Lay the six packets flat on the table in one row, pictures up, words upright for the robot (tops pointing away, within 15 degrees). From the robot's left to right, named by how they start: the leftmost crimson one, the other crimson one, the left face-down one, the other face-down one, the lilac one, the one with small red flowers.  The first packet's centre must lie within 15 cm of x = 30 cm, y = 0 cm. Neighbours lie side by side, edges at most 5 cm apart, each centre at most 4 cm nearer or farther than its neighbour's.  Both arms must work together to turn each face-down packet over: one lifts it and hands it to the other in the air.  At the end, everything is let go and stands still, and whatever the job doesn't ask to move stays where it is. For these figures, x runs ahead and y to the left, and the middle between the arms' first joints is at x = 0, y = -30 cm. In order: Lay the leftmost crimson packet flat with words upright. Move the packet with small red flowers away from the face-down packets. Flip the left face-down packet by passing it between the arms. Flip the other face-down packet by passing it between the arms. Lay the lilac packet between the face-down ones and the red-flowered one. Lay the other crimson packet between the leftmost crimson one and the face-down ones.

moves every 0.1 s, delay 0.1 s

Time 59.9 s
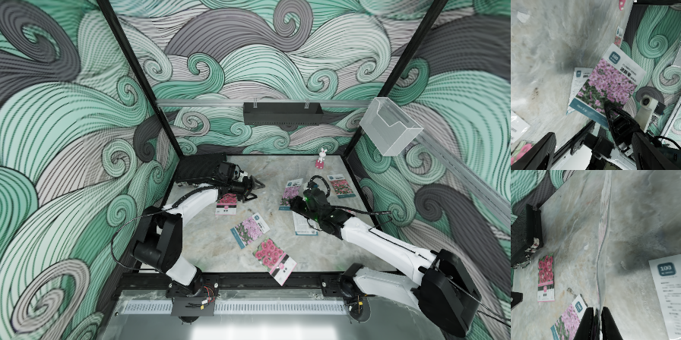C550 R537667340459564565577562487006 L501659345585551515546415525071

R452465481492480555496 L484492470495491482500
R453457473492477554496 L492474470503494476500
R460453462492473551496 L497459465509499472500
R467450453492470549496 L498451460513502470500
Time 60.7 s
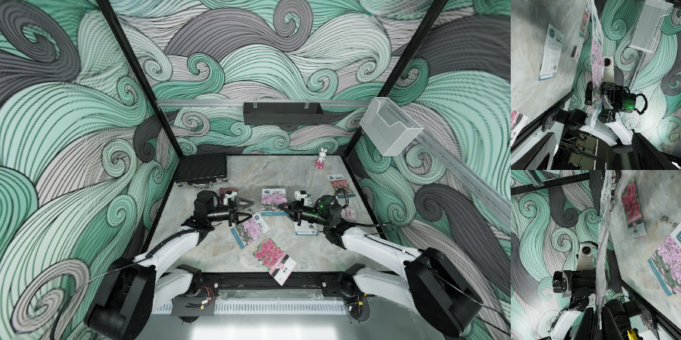C550 R521653325407516532508597476006 L494651320597515518509404526071

R497485484504490508496 L497484486505503492500
R499492489505493505496 L497491492503501495500
R500496491504494503496 L498495497502500497500
R500497492505495503496 L498498498
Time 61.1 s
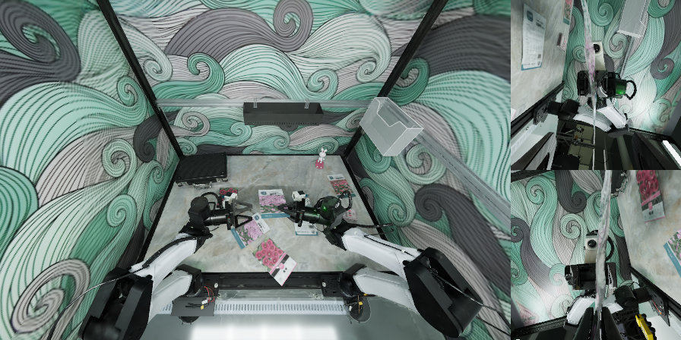C550 R519648322404509525502597475006 L493647316599506514503402521071

R500497493505496502496 L498500498
R499498495505496502496 L498501499
R499497497504498501496 L498501499
R500499499503499501496
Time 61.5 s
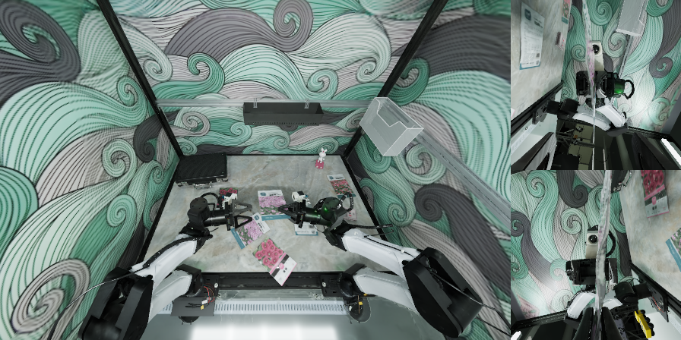C550 R519648320403506522501598478006 L493647315599505514502402521071

hold
R500502501
R500502501
hold
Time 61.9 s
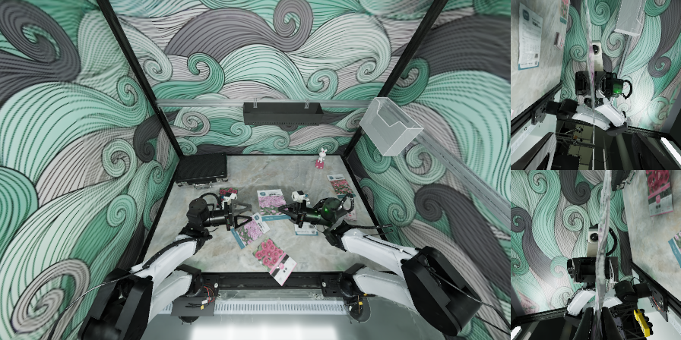C550 R519647320402505521500598480006 L493646315599504515501402520071

hold
hold
L514501503500499500478
L528501505500500500478
L537501508499499500488
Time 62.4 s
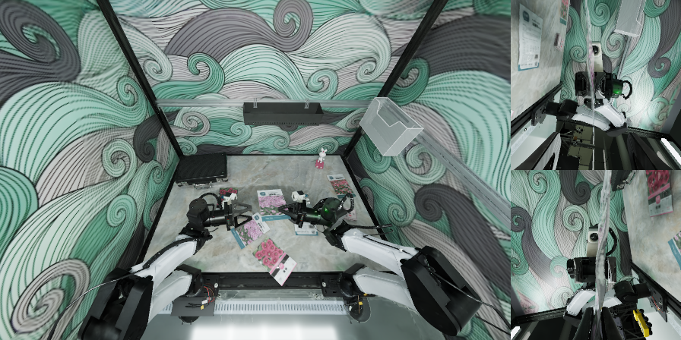C550 R519647320402505521501598480006 L494647315599504515501402520057

L539498512
L528490515503496499500
L519488514504496498500
L509489511504496498500
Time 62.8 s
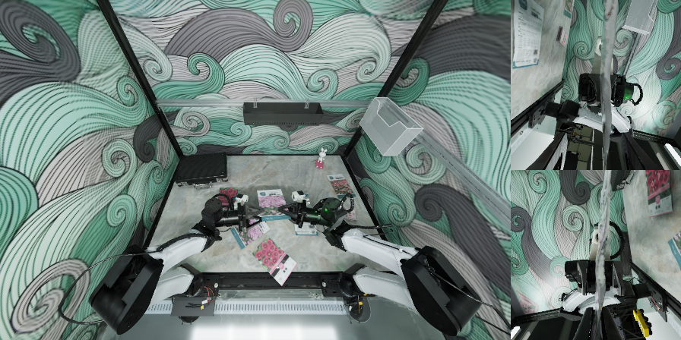C550 R519647320402505521501598480006 L505649315599506512503403523050

L506491508503497498500
L505492506502499499500
L505493504
L505494504
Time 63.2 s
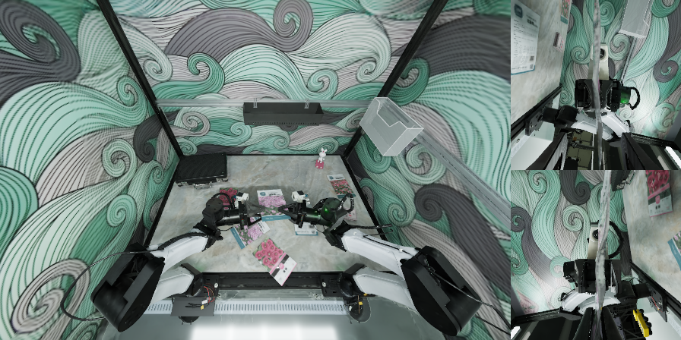C550 R519648320402505521501598480006 L505648317599505515502402522050

L505494504
L504495503
L502498501
hold
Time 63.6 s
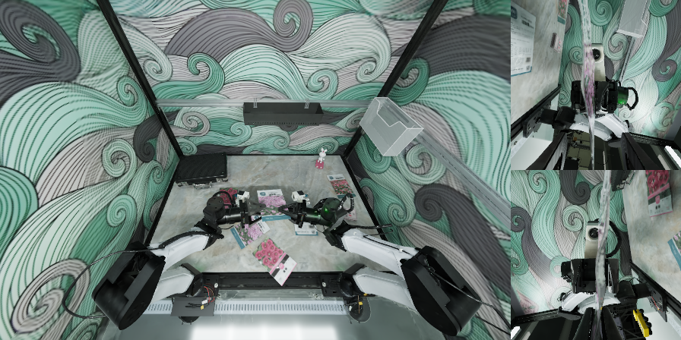C550 R519648320402505521501598480006 L506647318599505515501402521050

hold
hold
L500500500500500500460
L500500500500500500460
L500500500500500500467
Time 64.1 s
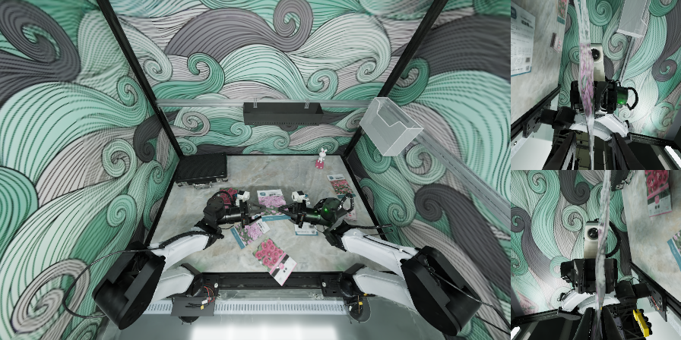C550 R519648320402505521501598480006 L507647318599505515501402521033

L500500500500500500488
L500498500
L500498500
L500498500
L500498500
L500498500
hold
L500498500
hold
L500498500
L500498500
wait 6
R501500500500500500534
R501500500500500500534
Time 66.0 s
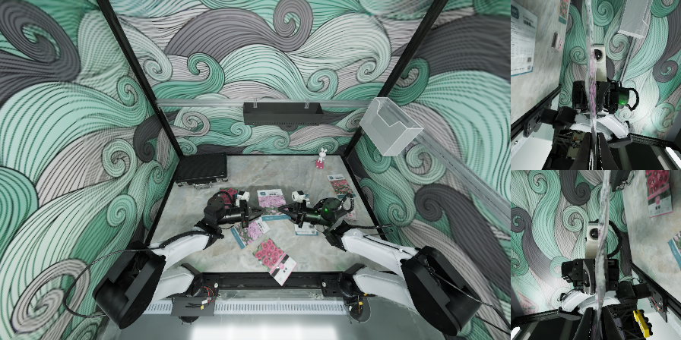C550 R519648320402505521501598480010 L507647318599505515502402521004

R511499498500500500524
R522496497 L500503500
R535498501502502499500 L503507507498500503497
R542500503504502497500 L505509514499500505497
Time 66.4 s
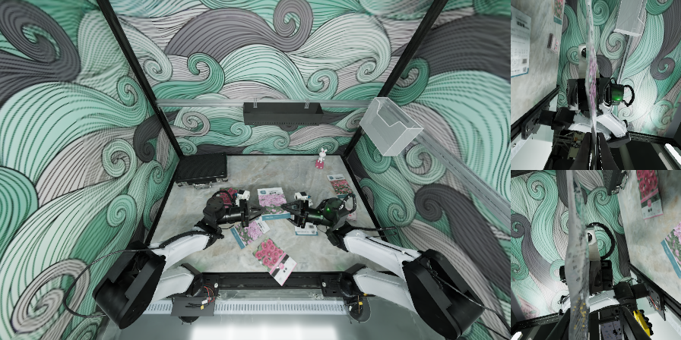C550 R522649320403507523502597477038 L507646318599503515500402519004

R543515519504506490500 L513520535501501512497
R541529533503509485500 L519533552503502518497
R543543543502510478500 L522550565504505523497
R547549550502511474500 L518564569504507526497
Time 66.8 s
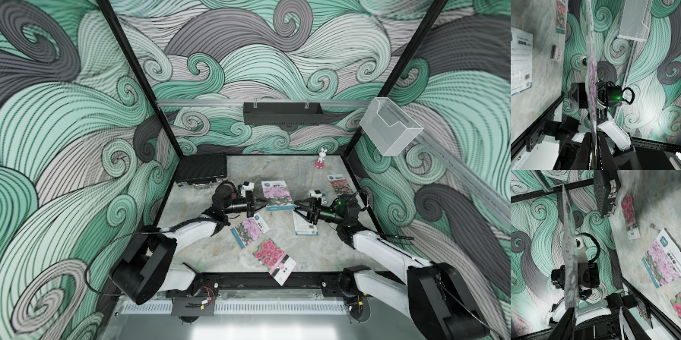C550 R539655329408516536508597477038 L513647330598510515508401514004

R555556542501508471500 L512578563503510526497
R560562534499505469500 L508585555502514526497
R557562519497501471500 L502588537500515522497
R552559508496497474500 L497587523498515518497
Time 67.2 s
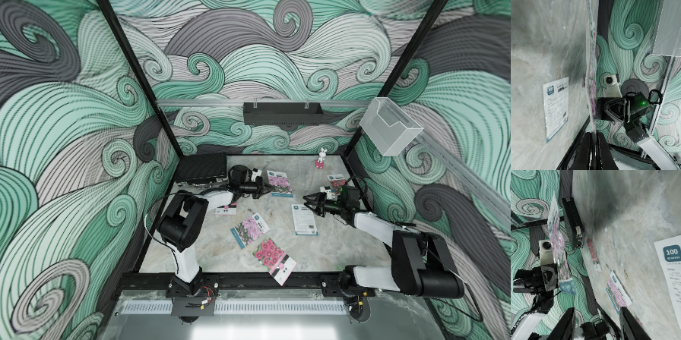C550 R555670342419538545527592471038 L519662353595529513528404506004

R534545499498494481500 L493576504496512512497
R521533497499494487500 L492563494496510507497
R508516498502494492500 L493541488496507503497
R504504502503496496500 L495525490497505501497
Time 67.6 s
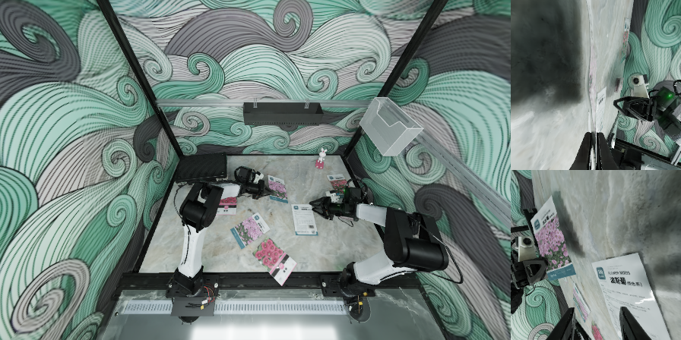C550 R568688343429557540546582466038 L520686362590544504544410502004

R502498504503498498500 L495515491497504500497
R502496506503499499500 L495513492496504500497
R502496506 L495513492495503500497
R501496506 L495513492495503500497
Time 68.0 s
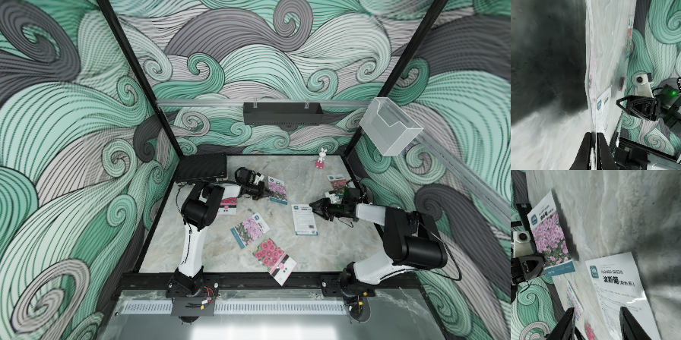C550 R569689342429559539549581468038 L520687361590544503544410499004

R501497505 L495513492495503500497
R501498503 L495513492494503500497
R501499502 L495512492495502500497
L496509494496501500497
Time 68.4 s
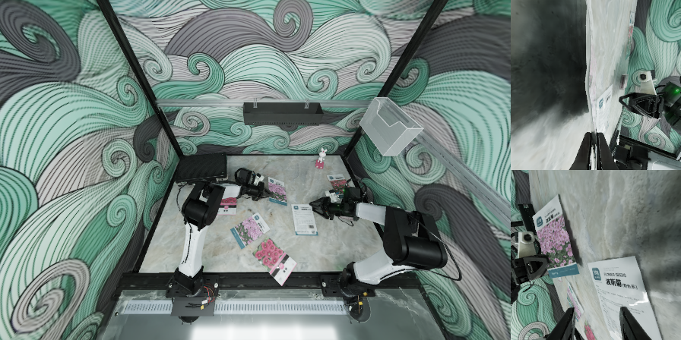C550 R569688343429558540550581469038 L520688361590544502544410499004

L498504495497501500497
L499505495
L499505496
L499504498
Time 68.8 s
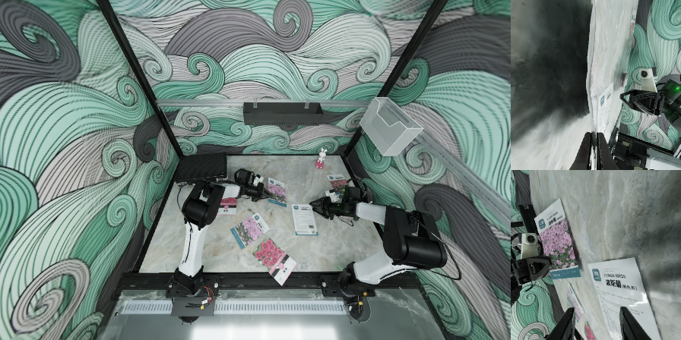C550 R569688344429558540550581469038 L519690360590543499543410501004

L499504498
L499504498
L499504498
L499504498
L499504498
L499503499
L500502499
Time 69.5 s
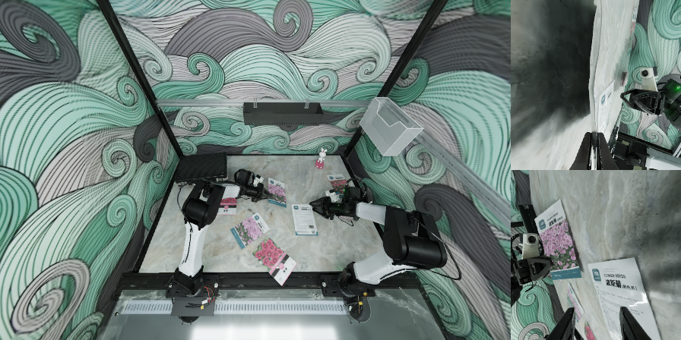C550 R569688344429558540550581469038 L519690360590543499543410501004

hold
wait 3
L501501500500500502535
L501502501500499503535
L501502502501499509524
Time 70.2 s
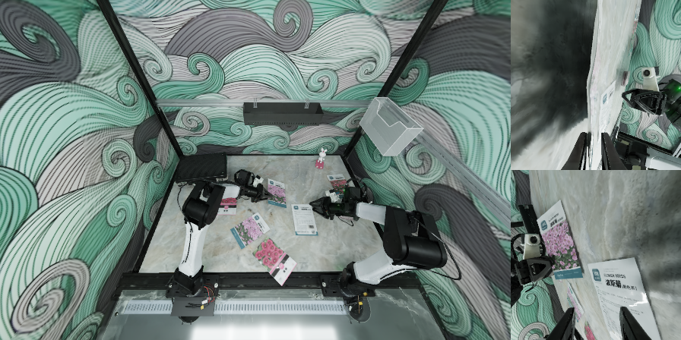C550 R569688344429558540550581469038 L518691359590544498544410504025

L502499505503499514500
L495495507505500516500
L489491507506502515500
L476486506506502510500
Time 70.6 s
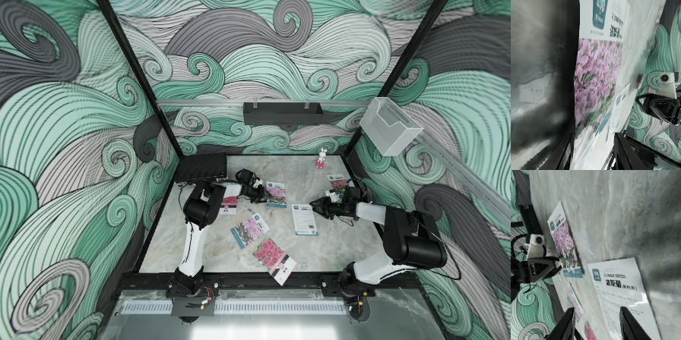C550 R569688344429558540550581469038 L517695358583556497556417508037

L468478505506502506500
L464461507507501503500
L463447508508500501500
L474440507509501499500
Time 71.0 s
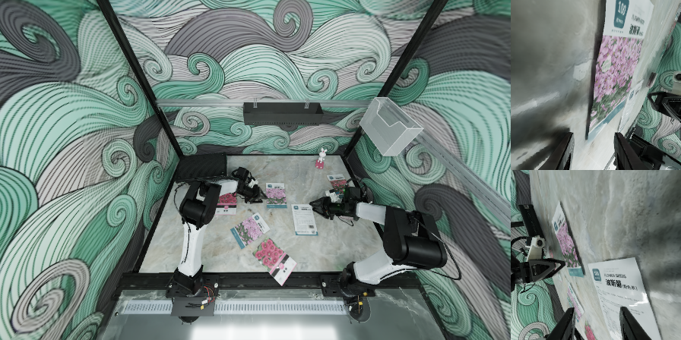C550 R569688344429558540550581469038 L507694357578562495563423510037

L483440506510503498500
L493453506509503497500
L498465504508503497500
L508476501507501499500
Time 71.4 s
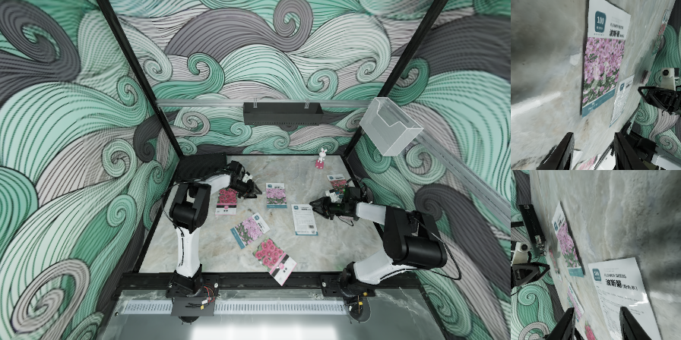C550 R569688344429558540550581469038 L501685358577563496564423508037

L518479500508500500500
L539484493511496501500
L558488485513492503500
L573487477514487499500
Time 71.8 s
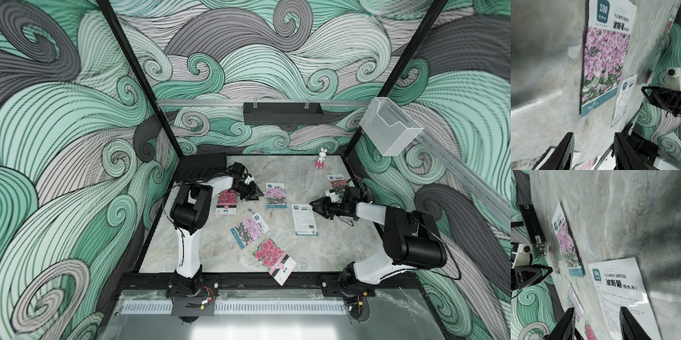C550 R569688344429558540550581469038 L506687354575567496567426509037

L579483480517481495500
L574478481516475486500
L570472483515471479500
L557467488513472474500
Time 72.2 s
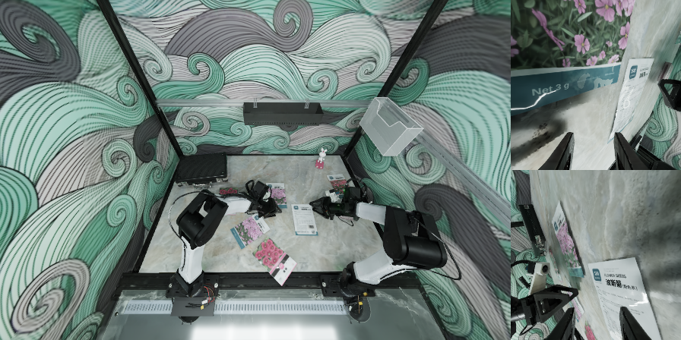C550 R569688344429558540550581469038 L528695334571570504570429512037

L548461494512474471500
L532464505510480475500
L522467512508485480500
L515468519508490485500
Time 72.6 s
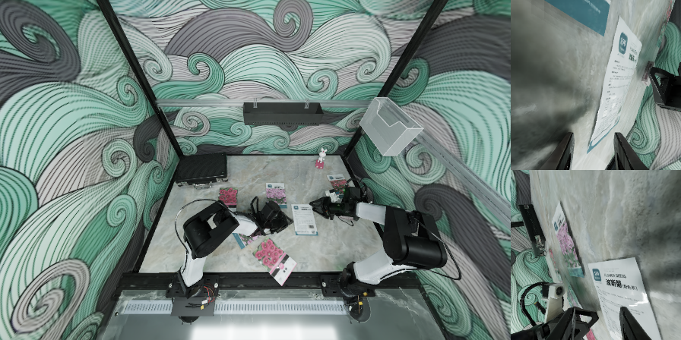C550 R569688344429558540550581469038 L540695324578559520556419519037

L510472518508493488500
L508476514507495491500
L507479511506497493500
L507480510506497494500
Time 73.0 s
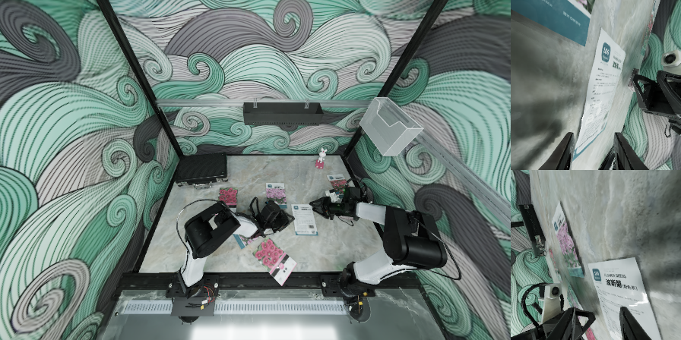C550 R569688344429558540550581469038 L541693327580554526550416521037

L506481509506498494500
L506482508505498494500
L505485507504499495500
L504488504503499497500
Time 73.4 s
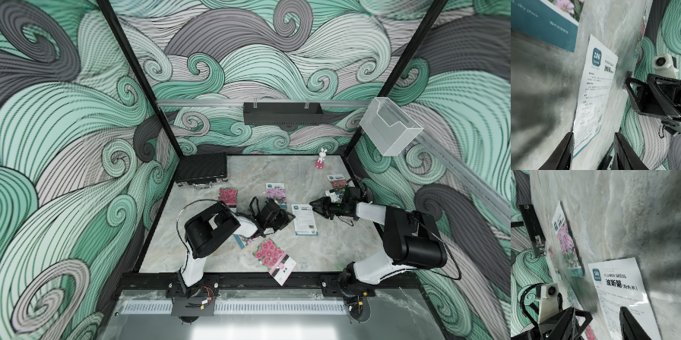C550 R569688344429558540550581469038 L542690328581550529547414519037

L503492502
L502494501
L501494502
L501494501
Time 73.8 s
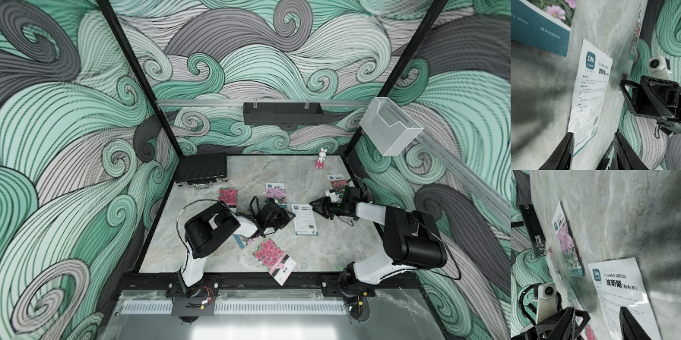C550 R569688344429558540550581469038 L542690329582549531545413518037

L502495501
L502495500
L501495501
L500496500
L500498500
hold
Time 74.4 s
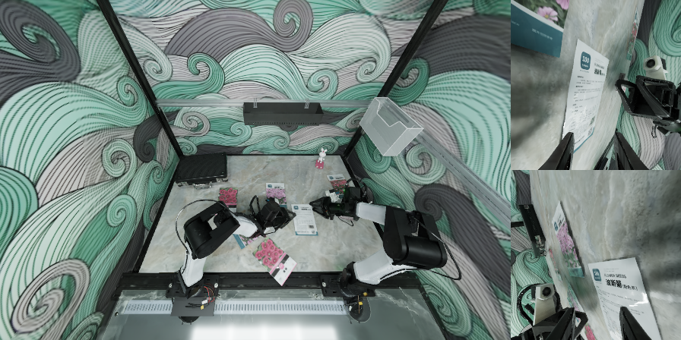C550 R569688344429558540550581469038 L543688329582548531544412517037

L500502499
L499502499
L499502499
L499503499
L500502499
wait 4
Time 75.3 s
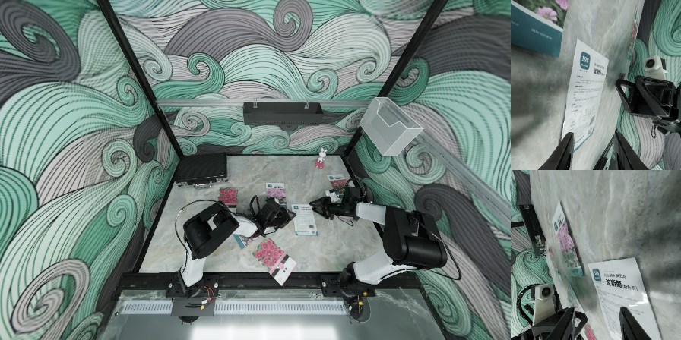C550 R569688344429558540550581469038 L543688329582548531545412518037

hold
R499504499 L501504500
R499508499 L502508500
R499516497 L504515500
R498522495 L506523500499501500500
R498523493497500500500 L505528500
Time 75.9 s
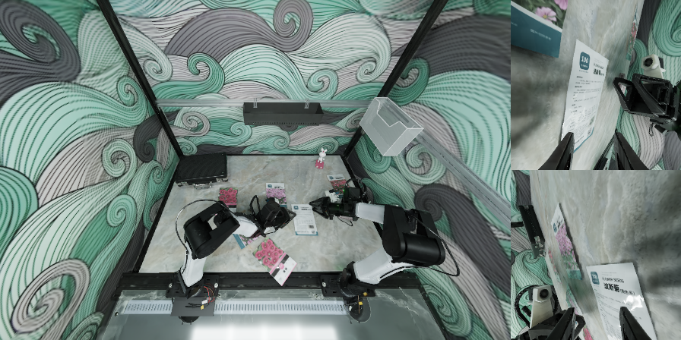C550 R569690344429558540550581470038 L543689330582548531544412517037

R499520494497501499500 L504528498498501501500
R500513495 L502520497
R500510495498501498500 L502513497499500500500
R500509494497501498500 L502509497
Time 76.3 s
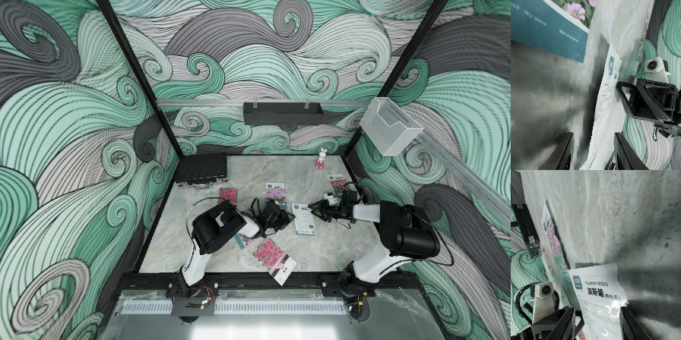C550 R569695343429558540549581469038 L543695330581549530546413519037

R500509494496501498500 L502509497
R501509494496501498500 L501510497
R501509494496501498500 L501510498
R501509494496501498500 L501509498
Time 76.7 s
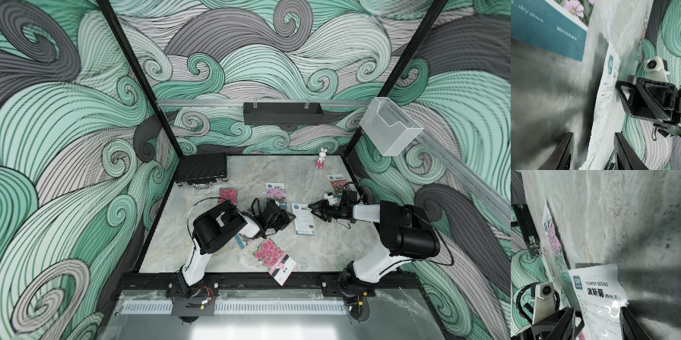C550 R569695343429558540549582470038 L544695330582549530545413519037

R501509494496501498500 L500506498
R501509494496501498500 L499506498
R501508494496501498500 L498506498
R501507494496501499500 L498506498
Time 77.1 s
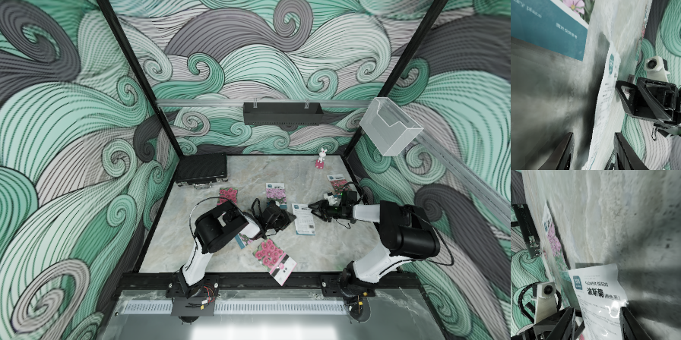C550 R569695343429558540549582470038 L545696330582548530544412518037

R501507495496501499500 L498506498
R501507495496501499500 L498506498
R501507494496501499500 L498506498
R501507495496501499500 L498506498
R501507495497501499500 L498506498
R501507496497501498500 L498505498
R501507496497501498500 L497506498
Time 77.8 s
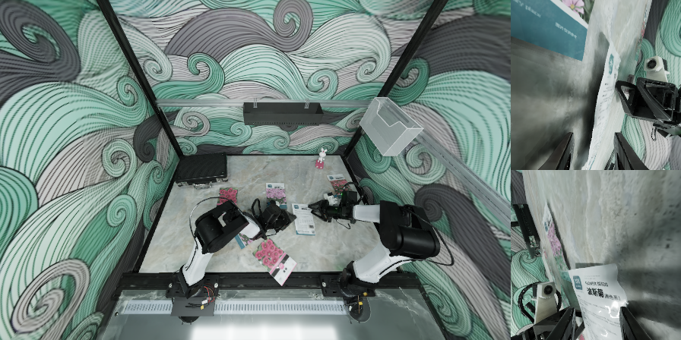C550 R569695343429557540549582470038 L545696330582548531544412518037

R501506496497501498500 L498505498
R501506496497501498500 L498505498
R501507496496501498500 L498505498
R501507496496501498500 L498505499
R501507496497501498500 L498505499
R501506496497501498500 L498505498
R501506496497501498500 L498505499
R501507496496501498500 L498504499
R501507496496501498500 L498504499
R501506496497501498500 L498504499
R501506496497501498500 L498504499
R501506496497501498500 L498504499
R501507496496501498500 L498504499
R501506496497501498500 L498504499
R501506496497501498500 L498503499
R501506496497501498500 L498503499
R501507496496501498500 L498504499
R501507496496501498500 L501503500
R501506496497501498500 L504502501500500500500
R501506496497501498500 L510500504
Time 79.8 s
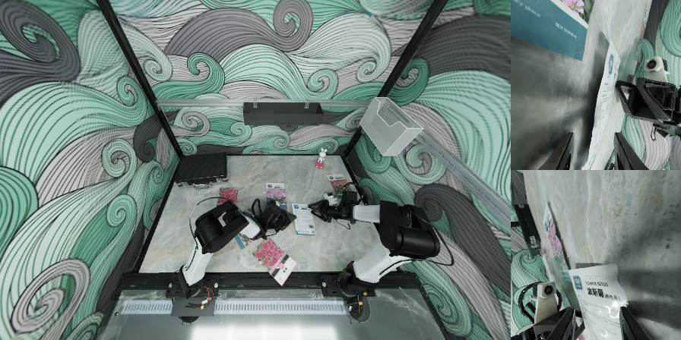C550 R569695343429557540549582470038 L545696330582548531544412518037

R501507496497501498500 L516499506501500499500
R501507496496501498500 L520497508
R501506496496501498500 L522495509
R501506496496501498500 L520493509
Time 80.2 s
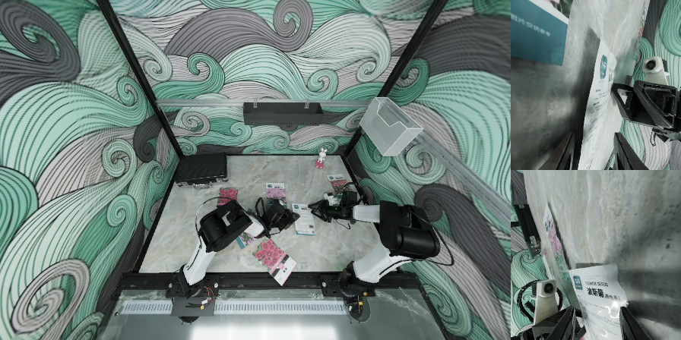C550 R569695343429557540549582470038 L550696331583547530544412517037

R501506496496501498500 L519491509
R501505496497501498500 L514491507
R501503497497501498500 L510491506
R501496498498501499500 L506490505
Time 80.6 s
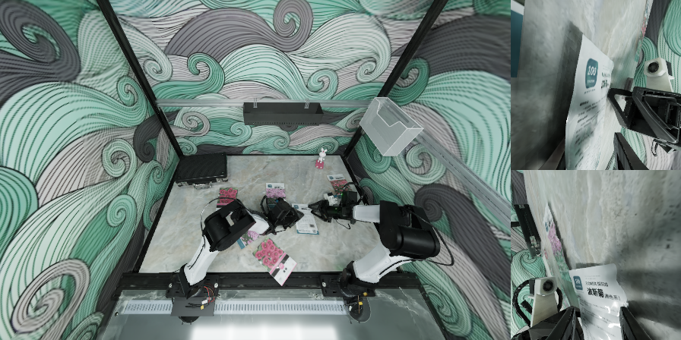C550 R569695343429557540549582470038 L555696333582549529546413518037

R500490499499500499500 L505491504
R500487500 L505491504502500498500
R500484501500500500500 L505490504502500497500
R499484502 L504490504502500497500
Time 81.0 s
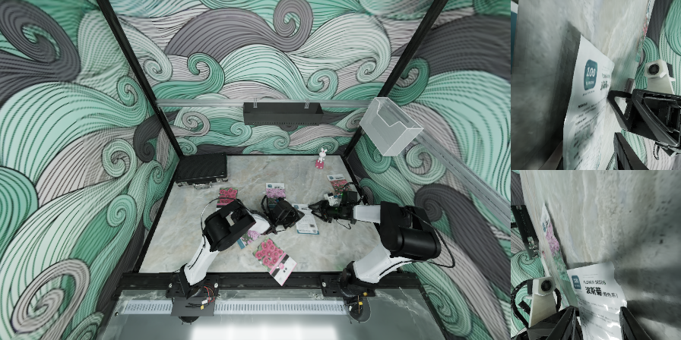C550 R569695343430559540550581469038 L555696333582550529546413519037

R498484504503499502500 L504491504502500497500
R497484505504499502500 L504491503502500497500
R497484505504499502500 L504491503502500497500
R497484505504499502500 L503491503502500497500
